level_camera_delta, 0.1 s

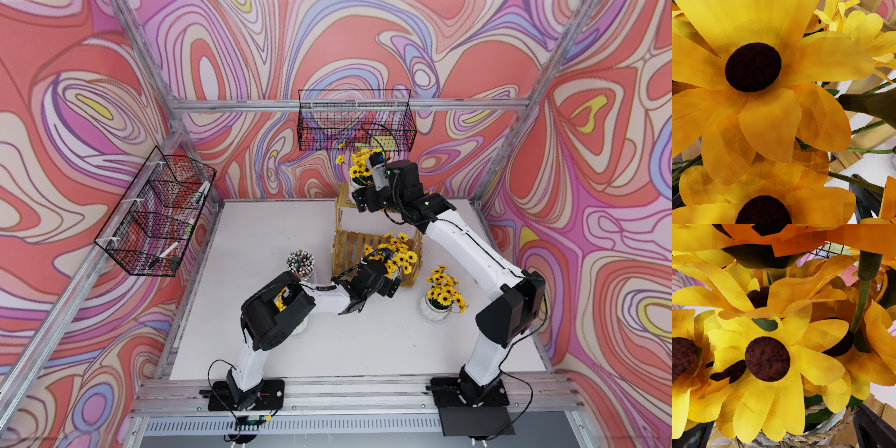R 94 557 587, -41 48 78, 89 0 46, 93. L 163 810 461, 54 50 67, 78 0 -63, 93. Camera 897, 0 77 63, 100 0 0

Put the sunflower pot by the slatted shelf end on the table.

R487494526501499500501 L517503529498500503501
